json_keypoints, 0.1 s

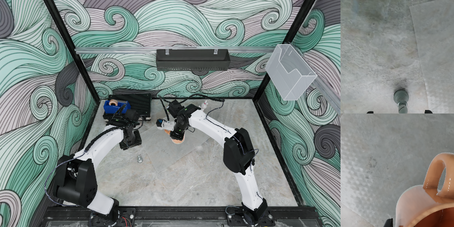R 354 26 113, 12 27 -96, 96 -26 4, 10. L 306 238 118, 25 4 -97, 34 -94 5, 47. Camera -128 36 876, 64 1 -76, 0 -100 -1
{"right": {"points": [340.2, -6.6, 227.8, 339.8, 29.8, 112.4, 368.5, 22.0, 113.7]}, "left": {"points": [276.3, 233.2, 233.8, 317.6, 207.1, 119.3, 294.8, 269.6, 116.2]}}

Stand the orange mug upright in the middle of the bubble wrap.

{"right": {"points": [374.3, -11.0, 224.4, 364.9, 31.1, 111.9, 385.1, 33.7, 113.0]}, "left": {"points": [232.8, 213.6, 227.4, 258.3, 181.3, 110.0, 255.9, 247.2, 109.8]}}
